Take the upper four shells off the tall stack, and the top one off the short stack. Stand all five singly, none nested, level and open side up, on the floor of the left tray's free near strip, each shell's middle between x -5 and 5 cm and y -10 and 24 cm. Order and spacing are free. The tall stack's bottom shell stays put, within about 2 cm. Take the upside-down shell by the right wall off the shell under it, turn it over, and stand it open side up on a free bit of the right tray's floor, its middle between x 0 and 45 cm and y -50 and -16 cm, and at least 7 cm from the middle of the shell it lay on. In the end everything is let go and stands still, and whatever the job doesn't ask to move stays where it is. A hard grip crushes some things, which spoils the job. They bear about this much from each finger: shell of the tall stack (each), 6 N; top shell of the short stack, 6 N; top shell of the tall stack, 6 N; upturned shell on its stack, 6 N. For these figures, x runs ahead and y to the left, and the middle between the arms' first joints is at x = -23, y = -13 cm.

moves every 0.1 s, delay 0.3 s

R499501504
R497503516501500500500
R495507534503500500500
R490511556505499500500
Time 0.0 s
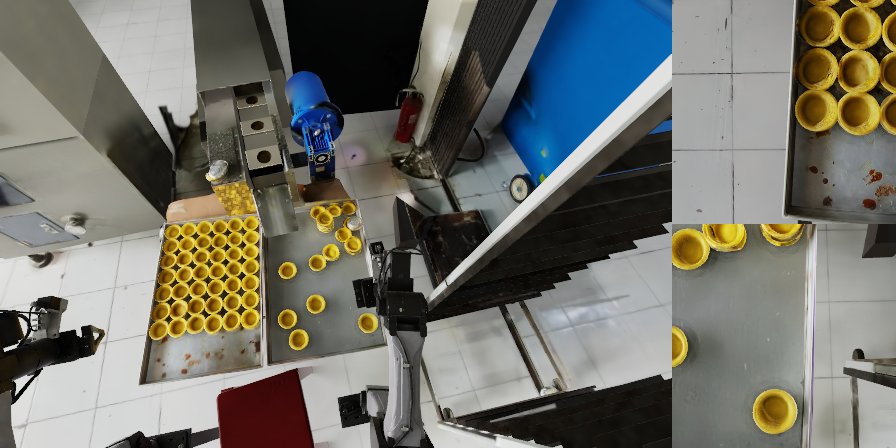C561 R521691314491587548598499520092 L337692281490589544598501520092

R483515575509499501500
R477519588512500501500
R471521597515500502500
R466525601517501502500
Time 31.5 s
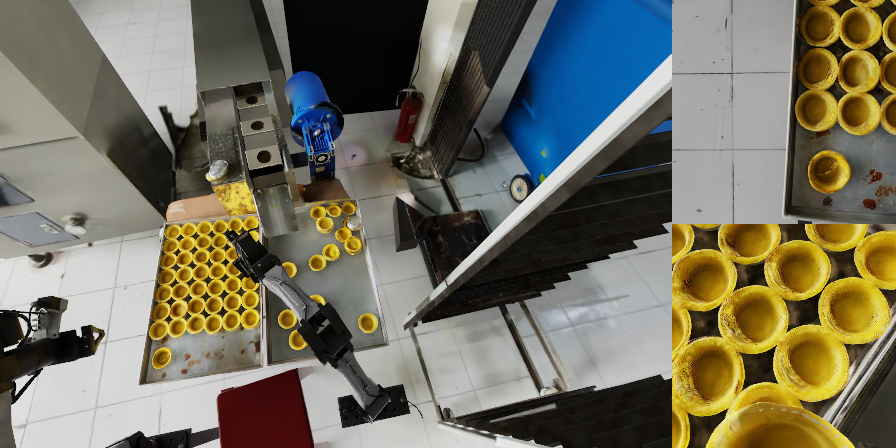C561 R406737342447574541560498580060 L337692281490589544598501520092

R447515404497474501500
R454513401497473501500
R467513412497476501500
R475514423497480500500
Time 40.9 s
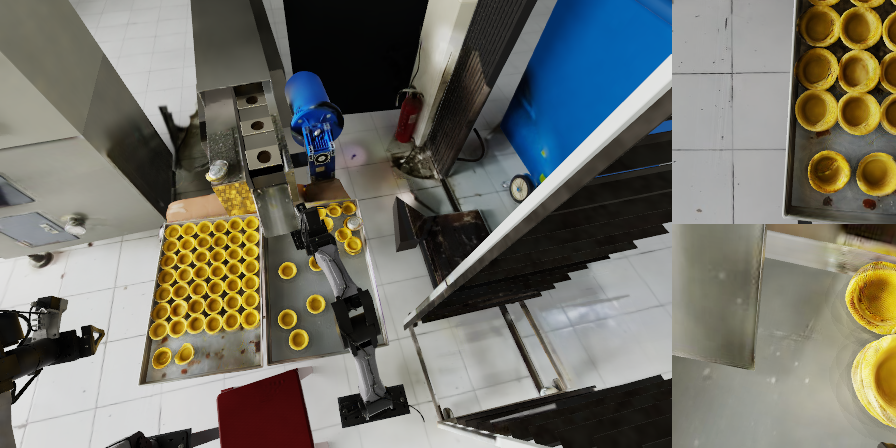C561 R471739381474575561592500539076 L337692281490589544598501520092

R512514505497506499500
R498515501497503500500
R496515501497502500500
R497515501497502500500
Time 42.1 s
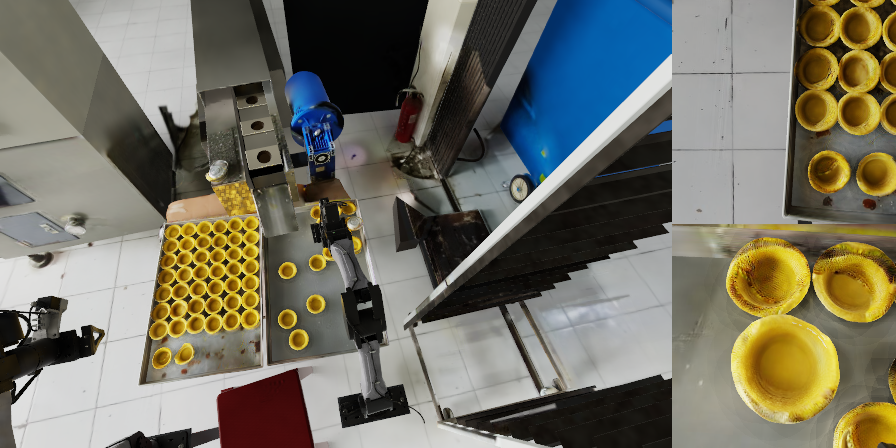C561 R486743387484577562597501524076 L337692281490589544598501520092

hold
hold
R498509510
R496516518
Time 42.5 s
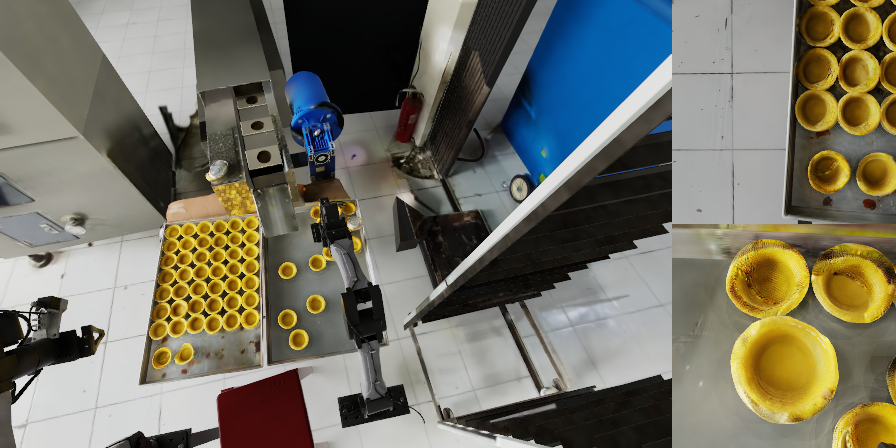C561 R486743386484577561597501524076 L337692281490589544598501520092

R497518517
R497522514
R498517513
R497511516
R498508511
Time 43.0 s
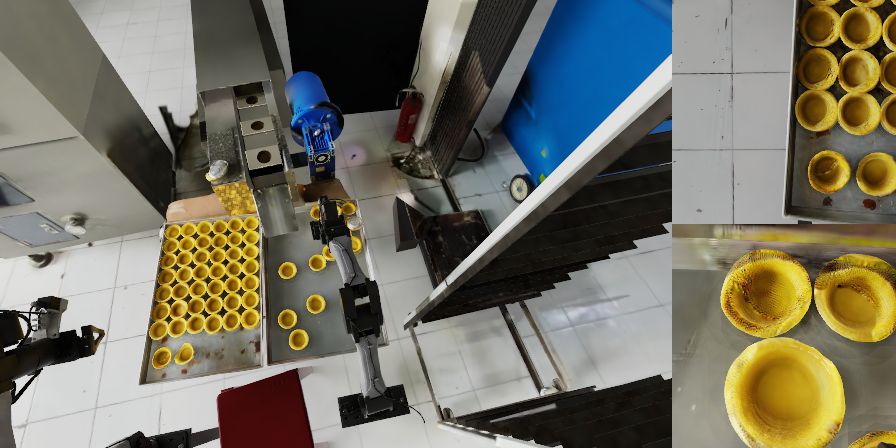C561 R485748391484578561597501524076 L337692281490589544598501520092

R499509508
R499509506
R499509507
R499510507
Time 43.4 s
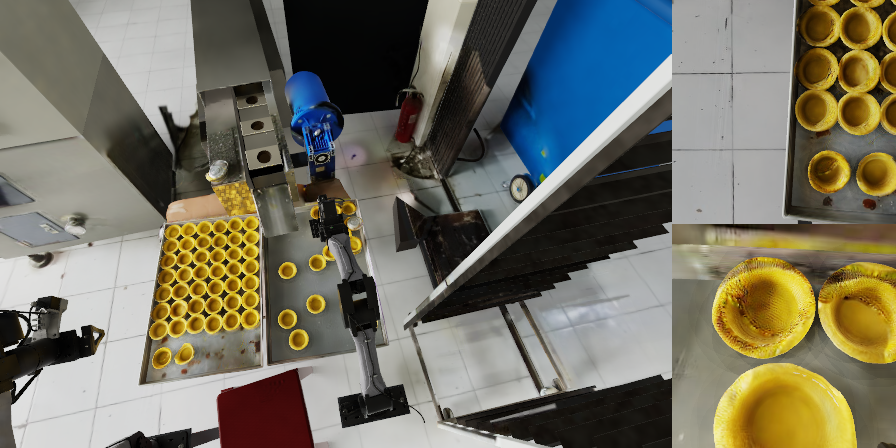C561 R484750395484577562597501524076 L337692281490589544598501520092

R499509505
R500509504
R500509504
R500508503
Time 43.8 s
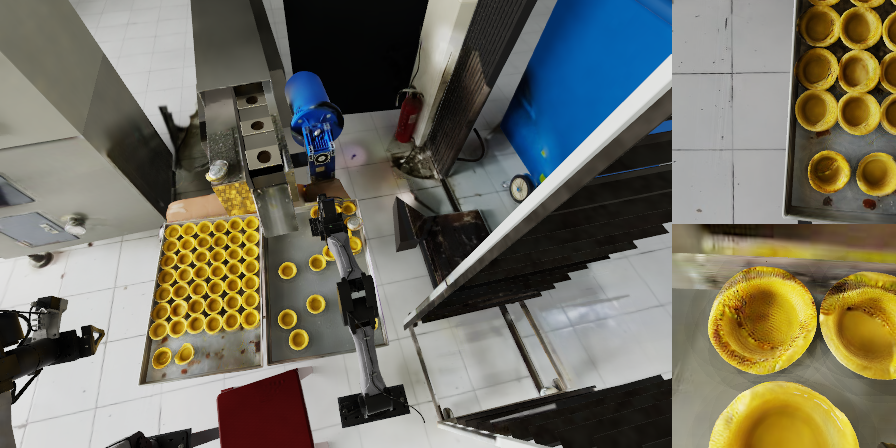C561 R484752398484576562597501524076 L337692281490589544598501520092

R500507501
R501506499
R501505499
R500505499
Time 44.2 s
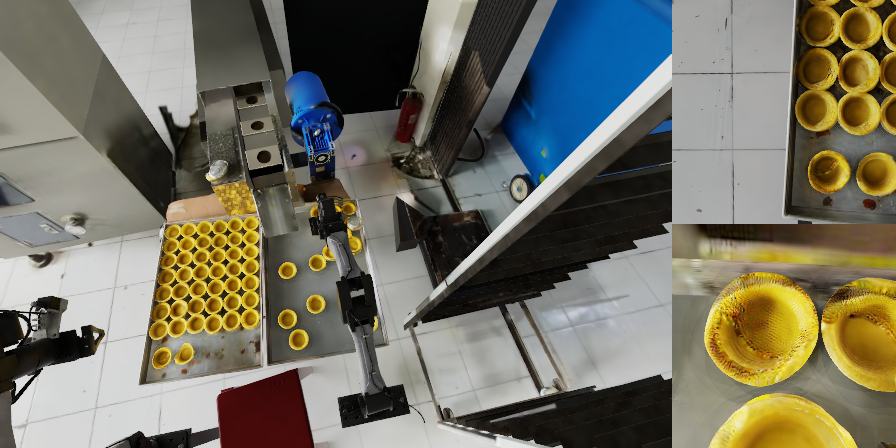C561 R484753399484577562597501524076 L337692281490589544598501520092

R501505499
R501505499
R501505499
R501505499
R500504500
R500503500
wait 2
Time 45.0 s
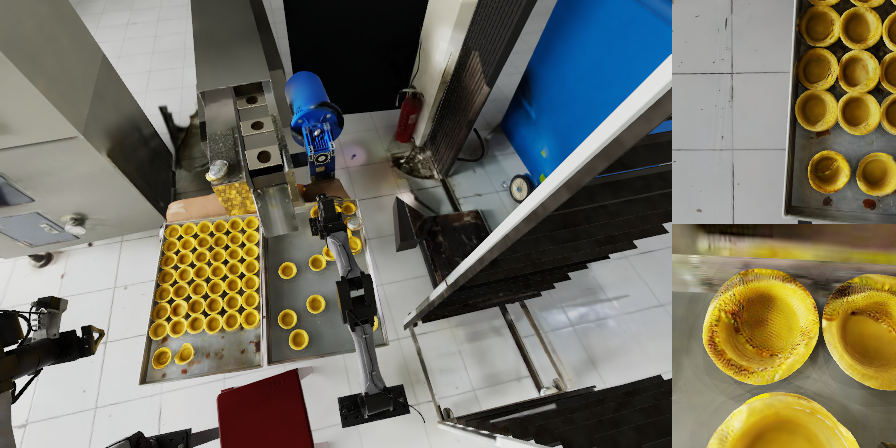C561 R484754399484577562597501524076 L337692281490589544598501520092

hold
R500498500
hold
hold
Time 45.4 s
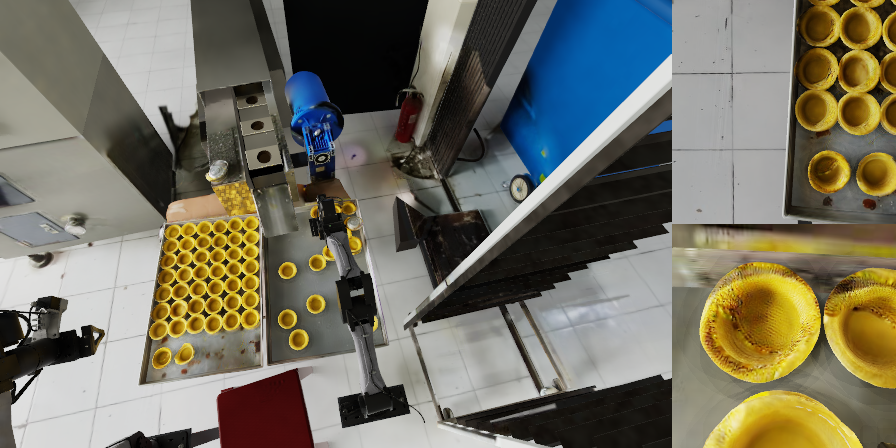C561 R484755398484577561597501524076 L337692281490589544598501520092

hold
R499498500
hold
hold
R500498500500500500482
R500499500500500500482
R500498500500500500490
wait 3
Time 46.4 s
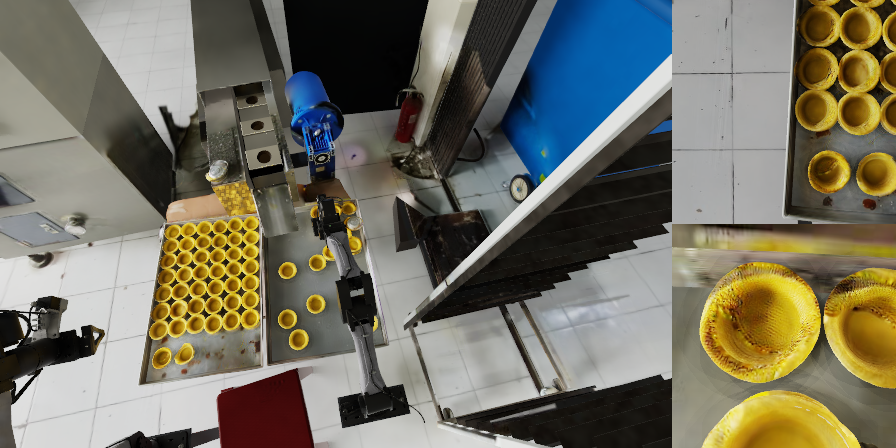C561 R484755398484577561597501524060 L337692281490589544598501520092

R500491500
R500484500
R500472500
R500463501
R502459493
R504459485
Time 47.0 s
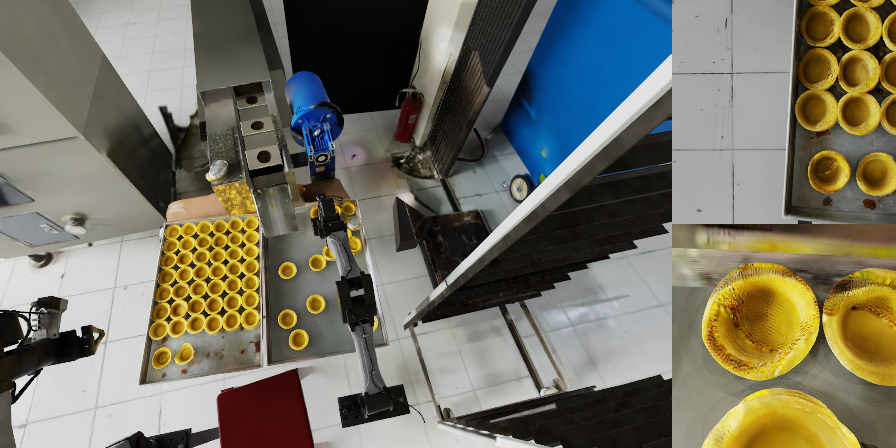C561 R484750399484578561597501524060 L337692281490589544598501520092

R507461474
R508451468
R509443465504500501500
R509442464506500501500
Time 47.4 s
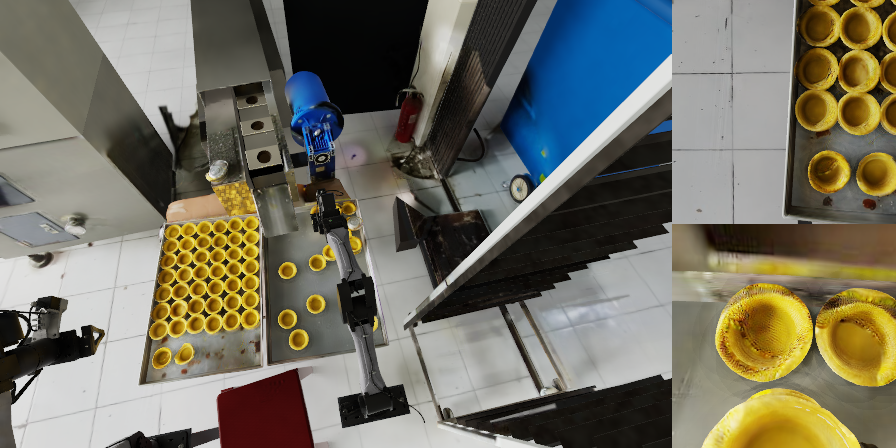C561 R484746396485580559597501524060 L337692281490589544598501520092

R506456475506500501500
R503469488505500501500
R501481498505500501500
R501488500503500501500
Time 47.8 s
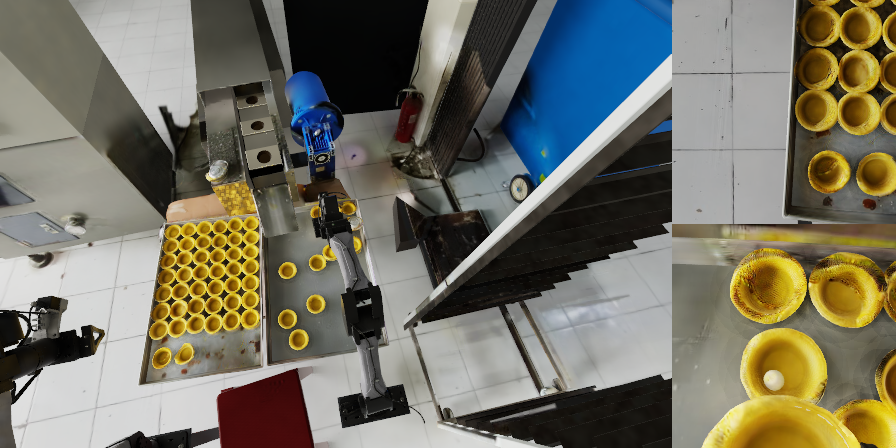C561 R487734385485580558597501524060 L337692281490589544598501520092

R501488499503500501500
R501487500504500501500
R500488499504500501500
R500486501504500501500
R499484504505500501500
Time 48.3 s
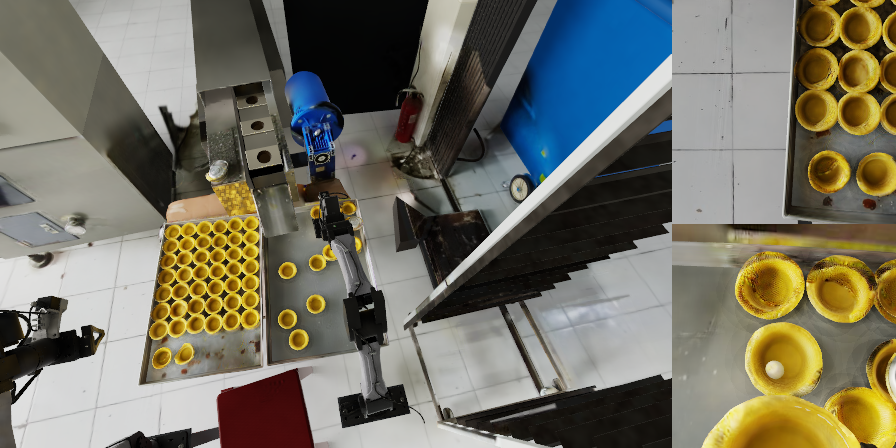C561 R487733384485579559597501524060 L337692281490589544598501520092

R499486505505500501500
R499491505503500501500
R499495504
R499498502
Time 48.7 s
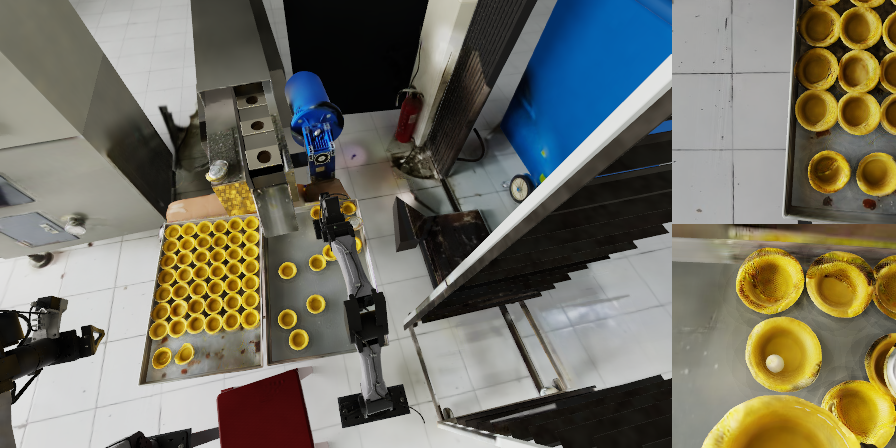C561 R487730383484578560597501524060 L337692281490589544598501520092

R499498502
R500499502
hold
hold
R500502500
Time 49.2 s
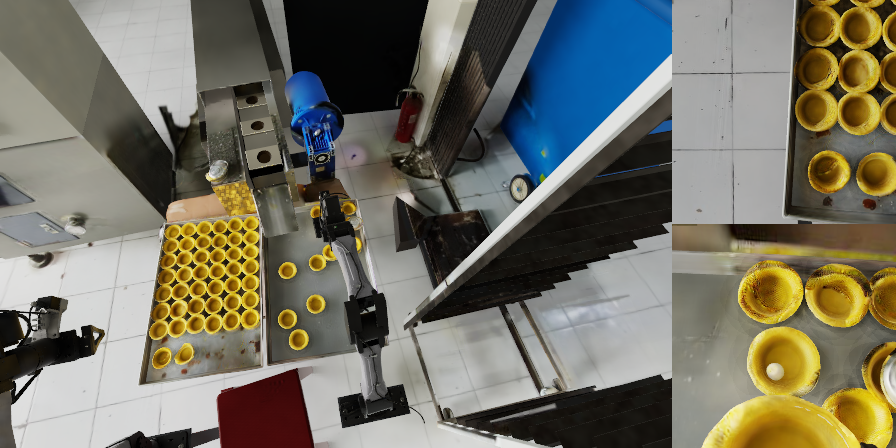C561 R487729384484577561597501524060 L337692281490589544598501520092

R500503500
R500504500
R500504499
R500504499
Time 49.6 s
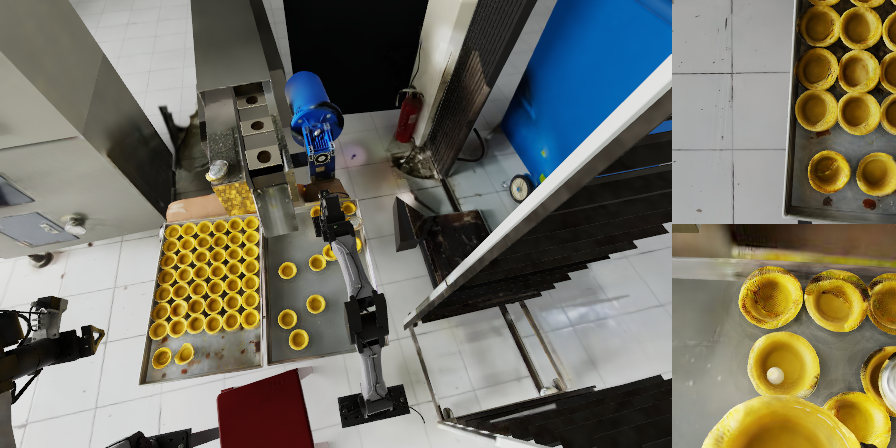C561 R487728384484577562597501524060 L337692281490589544598501520092

R493505497499498499500
R472507490499493499500
R443511478499485499500
R407515461499476499500
R379521440499467499500
R410516450499475500500
R407512438500472501500
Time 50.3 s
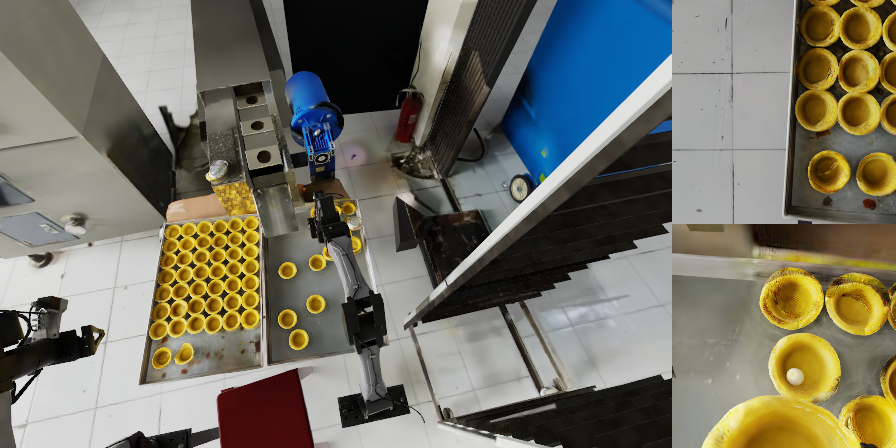C561 R469731378476577559593500538060 L337692281490589544598501520092

R402508422501468502500
R388510394502461502500
R412505412501468503500
R416504399501466503500
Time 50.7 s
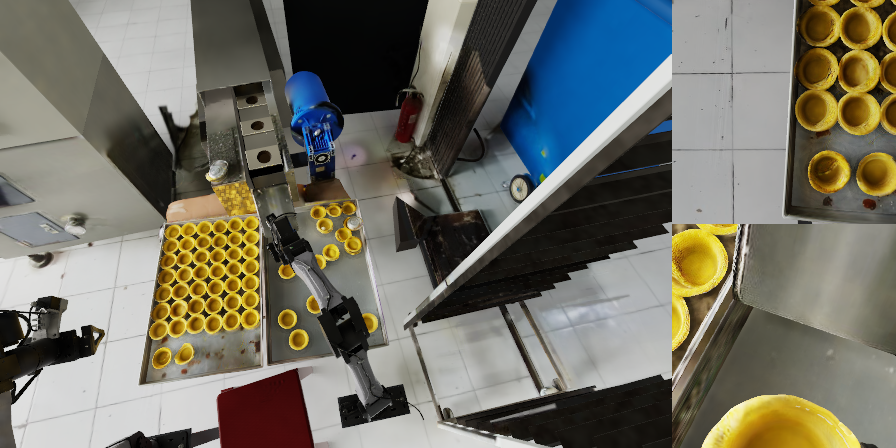C561 R442737362463579549580500560060 L337692281490589544598501520092

R428503395501466504500
R434507379501464503500
R451504404501471503500
R460503404500472503500
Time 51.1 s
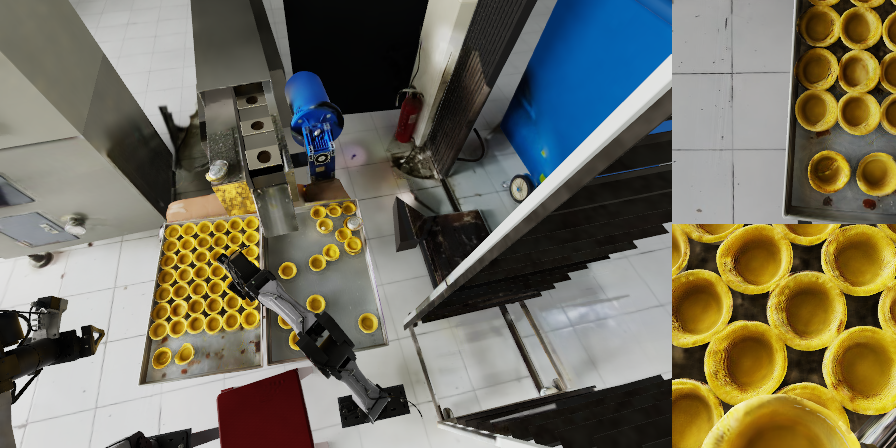C561 R411741330448579532552500585060 L337692281490589544598501520092

R473501417500476504500
R481501424500479503500
R486500436500482503500
R492497459499488503500
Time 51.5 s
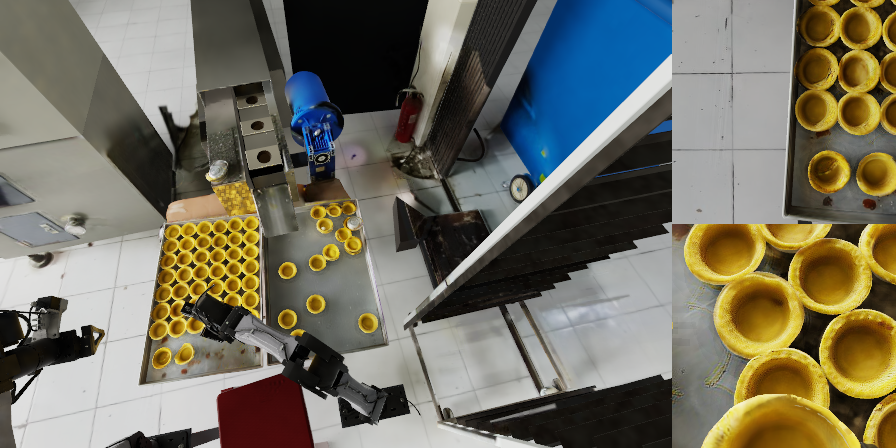C561 R395745298440579514523500597060 L337692281490589544598501520092

R499496484499494503500
R503495497500498502500
R504495499
R505496498
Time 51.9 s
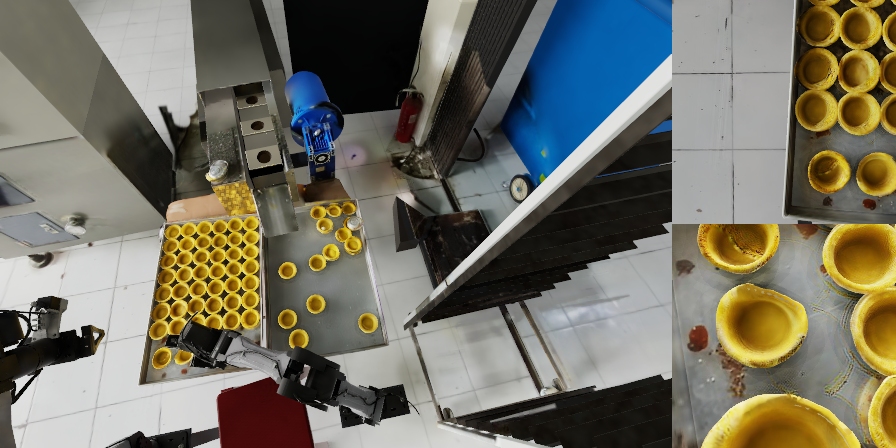C561 R390746281438578505509501600060 L337692281490589544598501520092

R505496498
R504496499
R502497500
R501500500
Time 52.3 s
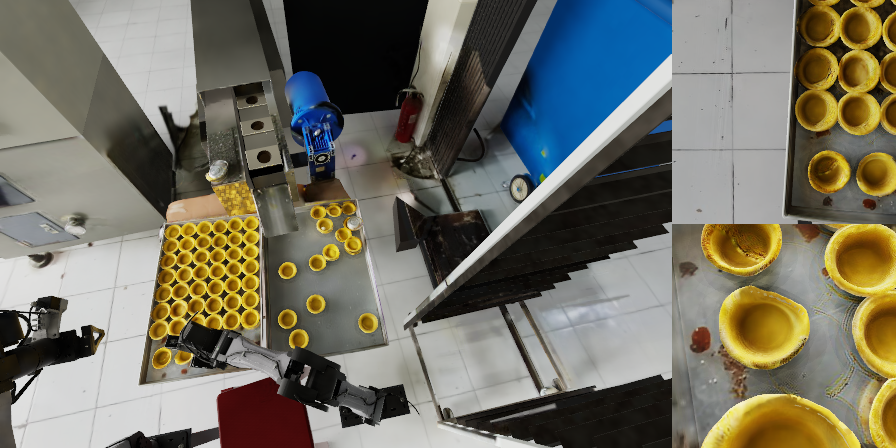C561 R390745281438578505508500600060 L337692281490589544598501520092

R501502499
R500502499
hold
hold
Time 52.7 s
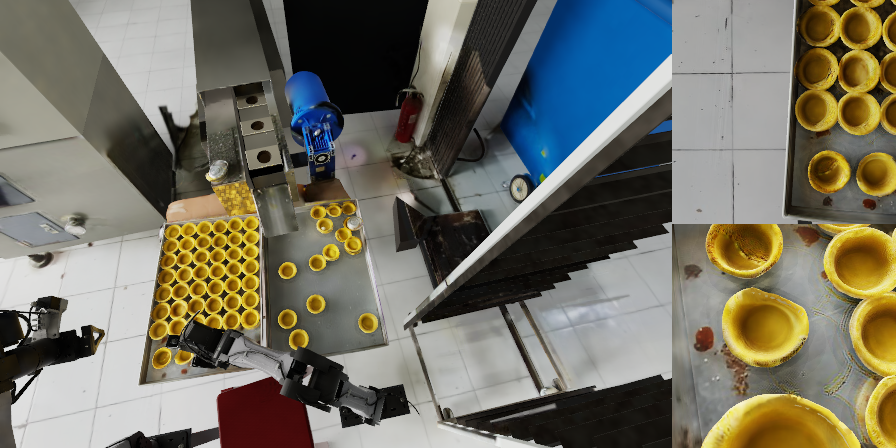C561 R391744281437577504507501600060 L337692281490589544598501520092

hold
R498509498
R496518497
R494526496
R493533494
R493537496
R493543495499500497500
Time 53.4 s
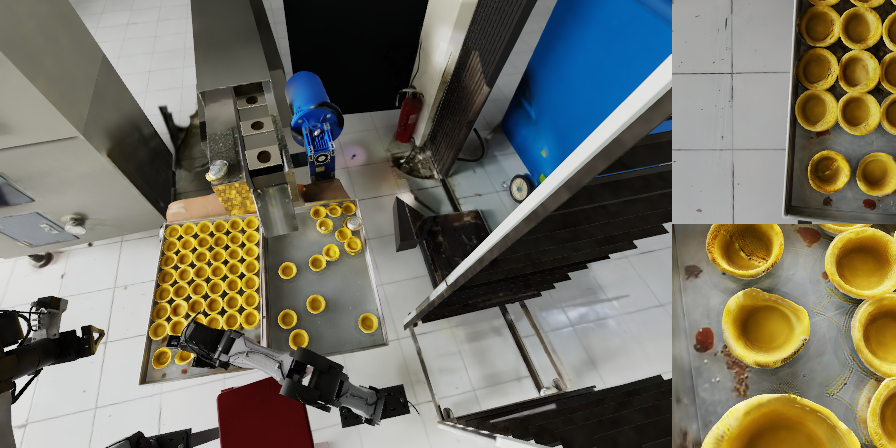C561 R390745281435576505507500600060 L337692281490589544598501520092

R494545495498500496500
R495543494498500496500
R496537494498500496500
R497533493498500496500
